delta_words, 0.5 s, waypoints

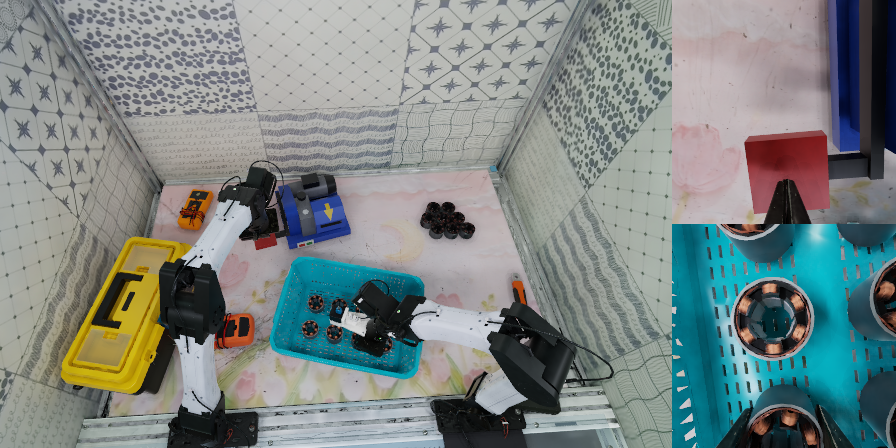R 50 964 294, -38 92 6, 32 7 94, 42. L -213 879 561, -7 96 28, 98 1 20, 2. Camera 995, -1 83 56, 100 1 0

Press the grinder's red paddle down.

R up 78 away 21 tipaway 1 cw 6 close 11 L right 0 close 1
